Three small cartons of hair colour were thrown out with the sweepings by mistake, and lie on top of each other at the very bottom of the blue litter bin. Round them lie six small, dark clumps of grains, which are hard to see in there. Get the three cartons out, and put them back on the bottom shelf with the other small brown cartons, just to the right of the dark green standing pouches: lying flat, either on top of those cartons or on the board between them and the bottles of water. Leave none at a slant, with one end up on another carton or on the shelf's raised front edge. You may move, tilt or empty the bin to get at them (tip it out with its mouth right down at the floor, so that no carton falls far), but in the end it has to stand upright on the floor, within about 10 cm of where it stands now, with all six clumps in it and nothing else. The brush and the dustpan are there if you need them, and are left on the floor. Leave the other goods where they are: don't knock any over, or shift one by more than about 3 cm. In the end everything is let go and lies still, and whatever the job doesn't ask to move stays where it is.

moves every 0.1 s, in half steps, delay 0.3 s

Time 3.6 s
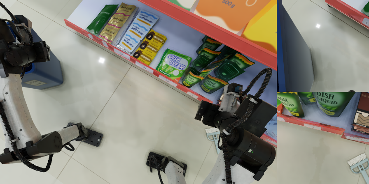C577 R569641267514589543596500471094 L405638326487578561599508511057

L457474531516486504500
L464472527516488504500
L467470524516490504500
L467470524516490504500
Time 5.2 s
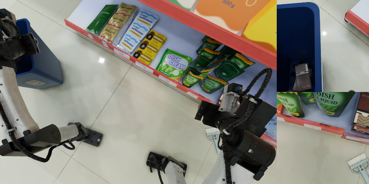C577 R569641267514589543596500471094 L393636332478572566597508523057

hold
hold
hold
hold
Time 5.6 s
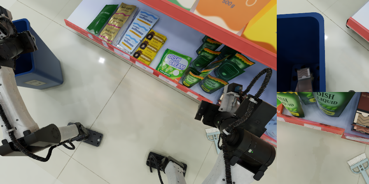C577 R569641267514589543596500471094 L392634333477570567596508525057

L500510494496500499500
L501520487491500498500
L500542479484498496486
L498564471478496494486
L500580471475496492486
L501586473475498492493
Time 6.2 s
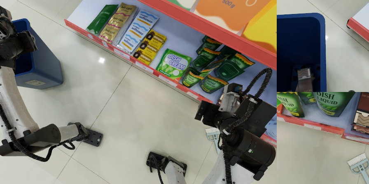C577 R569641267514589543596500471094 L391634333476570567596508526050

L502570477479500493500
L501552481486500495500
L503534487491500498500
L503526489493502498500
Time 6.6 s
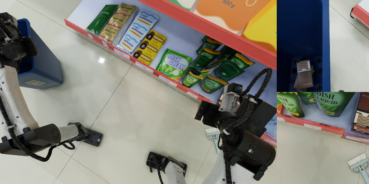C577 R569641267514589543596500471094 L391644331477577560596508527037

L504518491496502499464
L504516491496502499464
L503516489494502500486
L505516488494502500495
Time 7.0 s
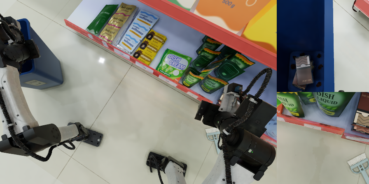C577 R569641267514589543596500471094 L391646330478578558596507527015

L505516488494502500495
L505516488494502500495
L504508491494500500495
L504502493493498498495
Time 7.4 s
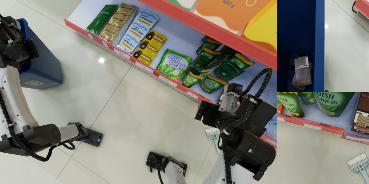C577 R569641267514589543596500471094 L390647330477578559596508527007

L504492499493490498495
L504482505493484498495
L500480516495472497495
L500480523496462499495
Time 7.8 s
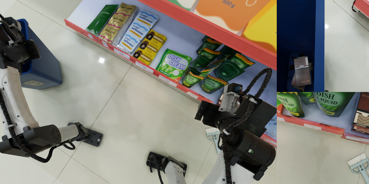C577 R569641267514589543596500471094 L391647330477578559596508527007

L497480526498456501495
L492482525498450501495
L486482525500448500495
L484482523501446502495
